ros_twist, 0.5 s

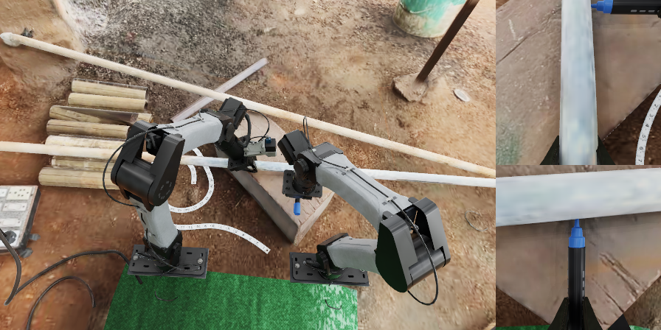R 191 -132 174, 19 -3 -98, -8 -100 2, 12. L 277 -3 166, -1 -55 -84, -100 0 1, 27. Camera -198 11 946, 52 1 -85, 4 -100 2

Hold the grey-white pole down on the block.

right_twist: {linear: {x: -0.034, y: -0.003, z: -0.026}, angular: {x: -0.01, y: -0.03, z: -0.01}}
right_gripper: {position: 0.000}
left_twist: {linear: {x: 0.000, y: 0.000, z: 0.000}, angular: {x: 0.00, y: 0.00, z: 0.00}}
left_gripper: {position: 0.015}
